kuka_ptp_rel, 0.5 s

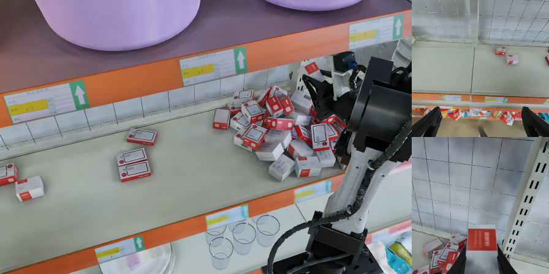R joints -44 90 19 74 -56 -5, 329 -437 188, 98 20 3, 20 -97 13, 28. L joints -52 8 52 -89 -42 -37, 109 354 239, 85 0 -53, 2 -100 4, 93. Camera -244 3 737, 64 -22 -73, -33 -94 0

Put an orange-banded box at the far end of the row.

R: PTP_REL {A1 34.85, A2 -6.11, A3 -8.66, A4 2.60, A5 27.92, A6 -3.26}
R: GRIP(17.0)
